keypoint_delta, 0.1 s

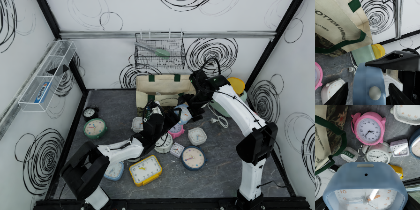R 130 660 494, -44 89 8, 46 30 -83, 90. L 91 653 489, 61 16 78, 40 -91 -12, 63. Camera 886, 0 77 64, 100 0 0

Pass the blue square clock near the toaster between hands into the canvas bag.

R500500500507505487493495513 L510500509501495502497503503
